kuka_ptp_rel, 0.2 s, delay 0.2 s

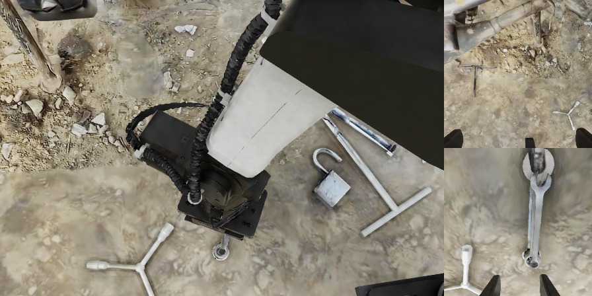R joints 54 123 48 -13 0 82, 172 -47 80, 1 2 -100, -47 -88 -3, 33. L joints 12 76 98 -84 6 12, 273 321 509, 47 -1 -88, -3 -100 0, 94. Camera 0 -5 698, 42 -9 -90, -15 -99 3

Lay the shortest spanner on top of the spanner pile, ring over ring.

R: PTP_REL {A1 0.60, A2 0.16, A3 0.17, A4 -0.10, A5 0.03, A6 0.96}
R: GRIP(33.8)
L: GRIP(94.0)
